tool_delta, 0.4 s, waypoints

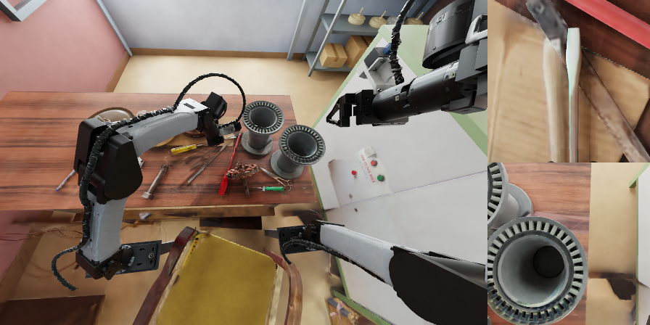R 274 272 252, -6 89 46, 100 2 9, 93. L -88 565 370, 15 96 25, 29 20 -94, 21. Camera 588, 4 91 42, 100 -5 0

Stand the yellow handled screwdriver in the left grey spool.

R500500500 L499500499500500500479
